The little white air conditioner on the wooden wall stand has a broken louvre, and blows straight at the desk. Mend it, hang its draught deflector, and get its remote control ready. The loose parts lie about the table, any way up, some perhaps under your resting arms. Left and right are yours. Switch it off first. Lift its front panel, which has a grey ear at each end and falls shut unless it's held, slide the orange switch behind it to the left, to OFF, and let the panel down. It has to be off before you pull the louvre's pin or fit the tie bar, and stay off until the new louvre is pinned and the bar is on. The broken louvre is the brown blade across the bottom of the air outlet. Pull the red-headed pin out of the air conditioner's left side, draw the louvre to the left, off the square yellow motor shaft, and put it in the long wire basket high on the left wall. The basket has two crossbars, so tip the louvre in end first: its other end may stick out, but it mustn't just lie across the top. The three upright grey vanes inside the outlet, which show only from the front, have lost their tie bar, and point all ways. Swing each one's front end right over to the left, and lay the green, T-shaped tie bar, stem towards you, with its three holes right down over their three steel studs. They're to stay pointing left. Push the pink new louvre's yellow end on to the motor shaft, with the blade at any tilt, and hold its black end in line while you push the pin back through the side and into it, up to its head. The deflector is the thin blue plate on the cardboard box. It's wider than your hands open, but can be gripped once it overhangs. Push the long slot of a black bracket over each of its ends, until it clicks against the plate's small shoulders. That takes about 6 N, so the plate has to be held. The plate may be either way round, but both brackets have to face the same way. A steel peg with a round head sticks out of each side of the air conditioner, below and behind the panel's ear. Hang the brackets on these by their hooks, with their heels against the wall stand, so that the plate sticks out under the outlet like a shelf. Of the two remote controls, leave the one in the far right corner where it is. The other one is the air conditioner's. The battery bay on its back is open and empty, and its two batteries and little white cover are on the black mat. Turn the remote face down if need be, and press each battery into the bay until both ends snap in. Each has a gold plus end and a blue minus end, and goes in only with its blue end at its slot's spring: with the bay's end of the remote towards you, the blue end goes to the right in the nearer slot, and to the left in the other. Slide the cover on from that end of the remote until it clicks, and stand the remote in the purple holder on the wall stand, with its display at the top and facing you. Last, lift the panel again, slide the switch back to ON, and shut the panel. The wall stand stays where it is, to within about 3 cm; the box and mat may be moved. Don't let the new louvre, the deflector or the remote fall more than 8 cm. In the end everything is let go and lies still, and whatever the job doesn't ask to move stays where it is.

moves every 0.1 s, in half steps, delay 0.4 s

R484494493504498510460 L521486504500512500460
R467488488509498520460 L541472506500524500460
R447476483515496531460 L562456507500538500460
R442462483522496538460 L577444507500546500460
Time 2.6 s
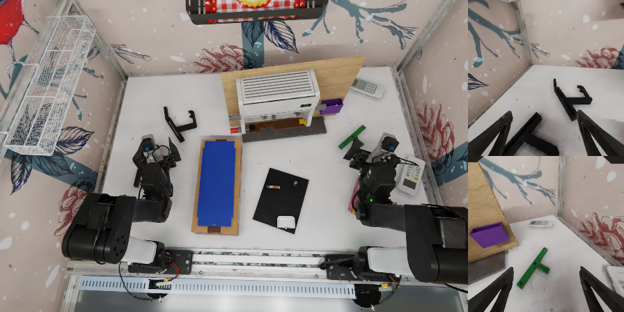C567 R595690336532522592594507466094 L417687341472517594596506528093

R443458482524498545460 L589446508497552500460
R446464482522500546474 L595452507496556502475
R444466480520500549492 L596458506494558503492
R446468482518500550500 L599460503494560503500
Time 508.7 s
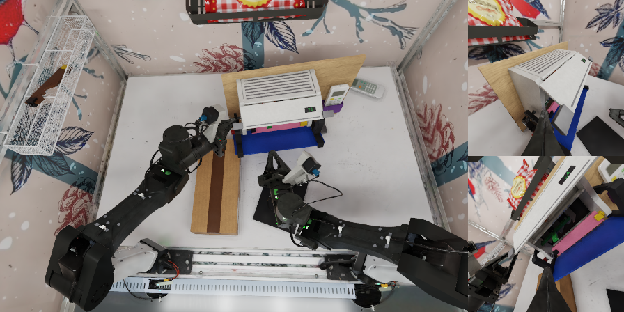C567 R513662319485502599558581507000 L487653339573515567567503426000

R486470503499498559500 L516510468492514500500
R483468503499498557500 L516510471494514500500
R480464506501496554500 L518512475494512500500
R482466516501496542500 L516514477494512500500
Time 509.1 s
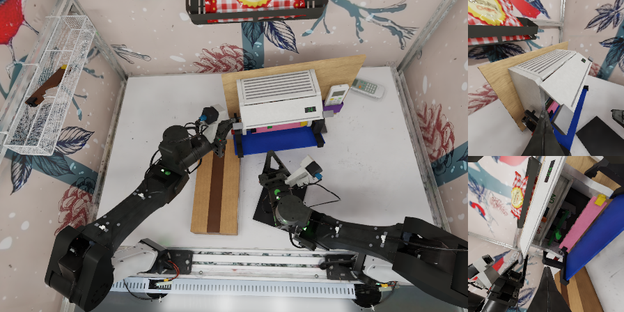C567 R512661318485499599533594506000 L487653338573515567567502426000

R484472526502496532500 L516514477496512502500
R485480533500496517500 L518514478496512502500
R487486534500496508500 L518514478496512502500
R487488531 L518514478496512502500
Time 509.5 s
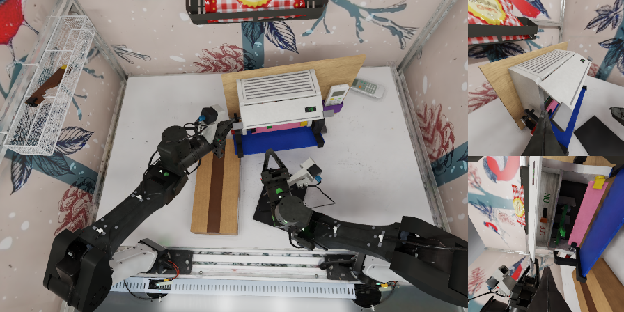C567 R511658318486496599507600505000 L487652338573515567567501426000

R484490529500494497500 L518514478496512502500
R482492527500494494500 L518514478496512502500
R482494525501494493500 L518514478496512502500
R485500516500494492500 L518516478496512502500
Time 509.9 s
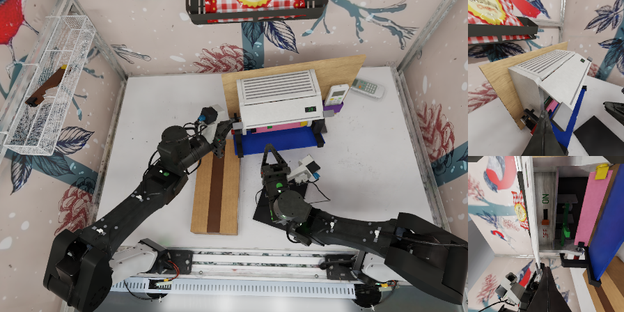C567 R511657323487495599497600505000 L487652338573515567567501426000

R486504509498494490500 L516518480496512502500
R487498507500494492500 L516518480496512502500
R489498506498496493500 L515518481496512502500
R490498507498496493500 L515518481496512502500
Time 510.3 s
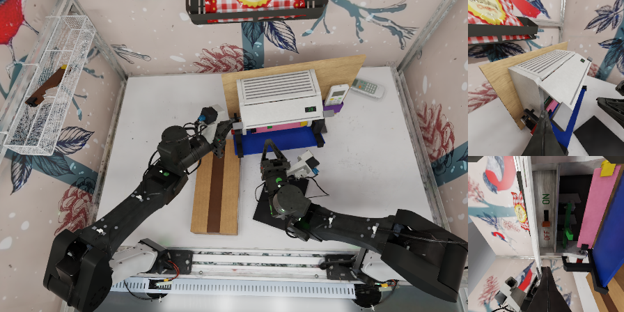C567 R511657325487495599497600505000 L487652337573515567567501426000

R490498507498496493500 L515518481497512500500
R490498507500496492500 L515518481496512502500
R490498507500496492500 L515518481496512502500
R490498507500496492500 L515518481496512502500
R490498507500496492500 L515518481496512502500
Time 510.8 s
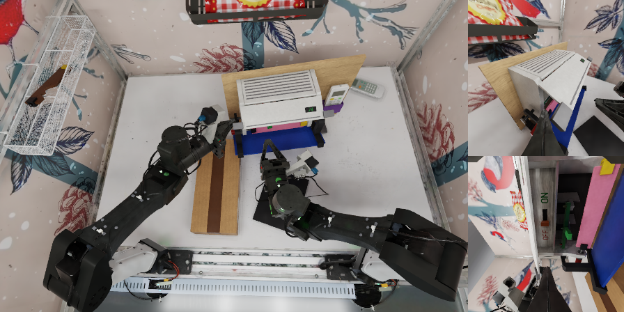C567 R510657325486495599497600505000 L487652337573515567567501426000

R490498507500496492500 L515518481496512502500
R490498507500496492500 L515518481496512502500
R492498506500496492500 L515518481496512502500
R492496506500498494500 L515518481496512502500
R494496503 L515518481496512502500
R496496502 L515518481496512502500
R497498503 L515518481496512502500
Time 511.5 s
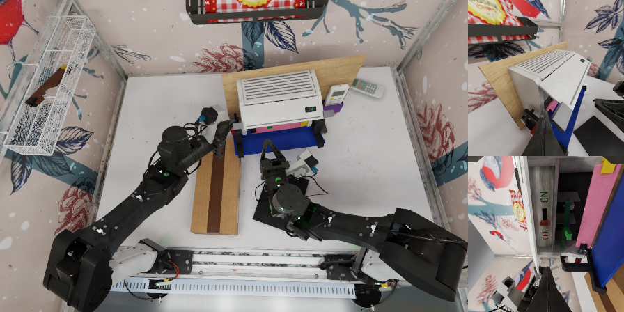C567 R510657325485495599498600505000 L487652337573515567567501426000

R497498503 L515518481496512502500
R497498503 L515518481496512502500
R499498501 L515518481496512502500
R499496501 L515518481496512502500
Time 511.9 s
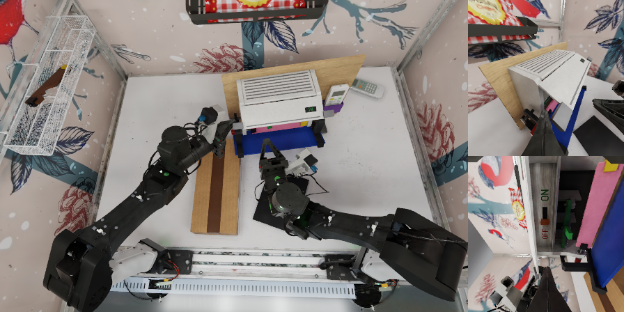C567 R509657325485496599499600504000 L487652337573515567567501426000

R499496501 L515518481496512502500
R499498501 L515518481496512502500
R499496501 L515518481496512502500
R499496501 L515518481496512502500
R495490528507500498500 L515518481496512502500
R492482555513500501500 L515518481496512502500
R491478579520500502500 L515518481496512502500
R489472581523498505500 L515518481496512502500
R489468550521496507500 L515518481496512502500
R490466540519494507500 L515518481496512502500
R491466538517496508500 L515518481496512502500
R492472531513496507500 L515518481496512502500
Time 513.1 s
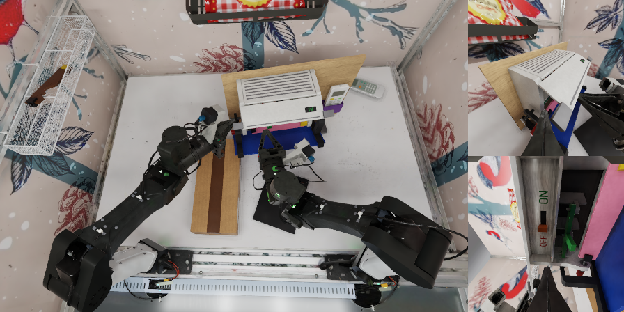C567 R509659337487492599501600508000 L487652337573515567567501426000

R498482531510498504500 L515518481496512502500
R498488526506496503500 L515518481496512502500
R496486521506496503500 L515518481496512502500
R502488521 L515518481496512502500
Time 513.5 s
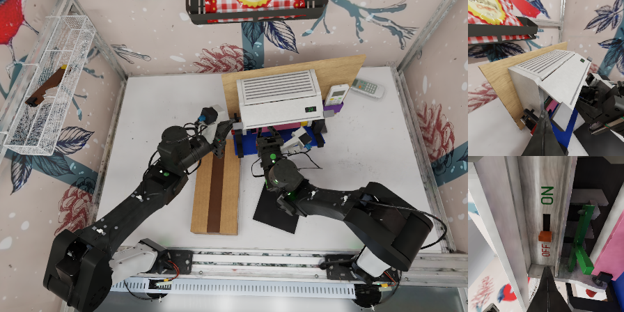C567 R508657344487486598499599514000 L487652337573515567567501426000

R505490518 L515518481496512502500
R505492515 L515518481496512502500
R506494508 L515518481496512502500
R507498504 L515518481496512502500
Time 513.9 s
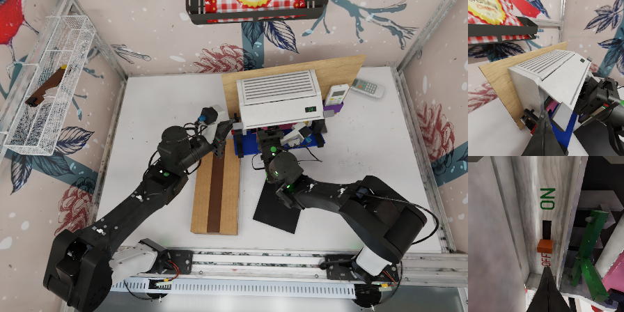C567 R509656348486485598499599515000 L487652337573515567567501426000

R511500503 L515518481496512502500
R514500502 L515518481496512502500
R508500500 L515518481496512502500
R503498497 L515518481496512502500
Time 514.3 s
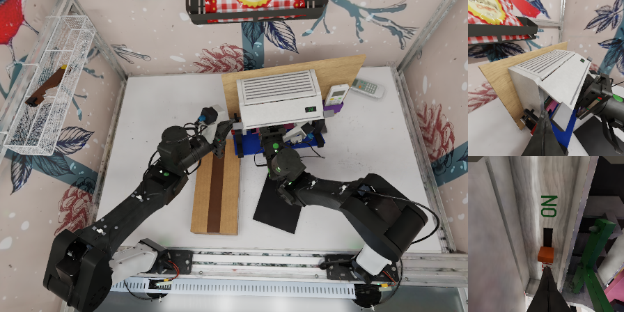C567 R510656350485484598499599516000 L487652337573515567567501426000

R501500496 L515518481496512502500
R501498496 L515518481496512502500
R501498496 L515518481496512502500
R501500496 L515518481496512502500
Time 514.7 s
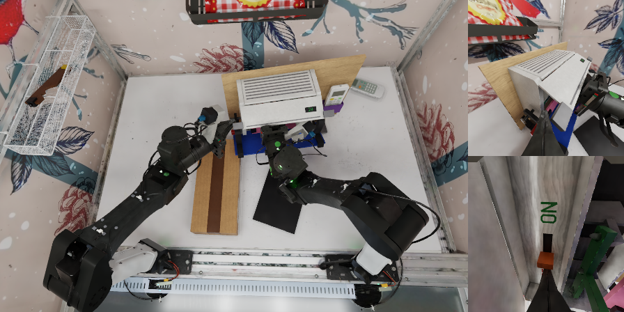C567 R512656351485484598499599516000 L487652337573515567567501426000

R501500496 L515518481496512502500
R501500496 L515518481496512502500
R501498496 L515518481496512502500
R501498496 L515518481496512502500
R501500496 L515518481496512502500
R501498496 L515518481496512502500
R501500496 L515518481496512502500
R501500496 L515518481496512502500
R501500496 L515518481496512502500
R511496497 L515518481496512502500
R520494497 L515518481496512502500
R528494499 L515518481496512502500
R534488499 L515518481496512502500
R537482499504502504500 L515518481496512502500
R540480499503504506500 L515518481496512502500
R534480499503504506500 L515518481496512502500
R534480499503504506500 L515518481496512502500
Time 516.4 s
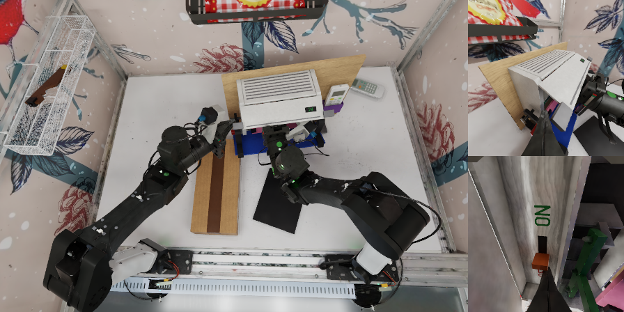C567 R513657351483485597500599515000 L487652337573515567567501426000

R534480499504504504500 L515518481496512502500
R537482499504506504500 L515518481496512502500
R531484499504506504500 L515518481496512502500
R523486499502506504500 L515518481496512502500
